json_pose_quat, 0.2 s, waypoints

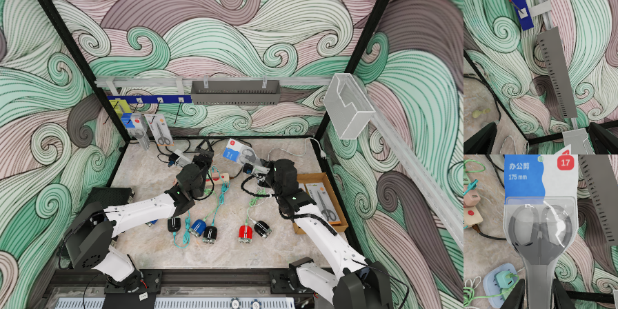R 364 -177 253, 87 33 -36, 48 -39 79, 29. L 402 49 300, 100 -5 1, -3 -32 95, 95. Camera -108 -69 883, 64 1 -77, 0 -100 -1
{"right": {"position": [0.364, -0.177, 0.253], "rotation": [0.181, 0.639, 0.523, 0.534], "gripper": 0.029}, "left": {"position": [0.402, 0.049, 0.300], "rotation": [0.428, 0.581, 0.394, 0.569], "gripper": 0.095}}

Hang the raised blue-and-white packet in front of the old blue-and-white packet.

{"right": {"position": [0.384, -0.142, 0.281], "rotation": [0.223, 0.552, 0.519, 0.614], "gripper": 0.023}, "left": {"position": [0.409, 0.051, 0.304], "rotation": [0.427, 0.572, 0.401, 0.574], "gripper": 0.096}}
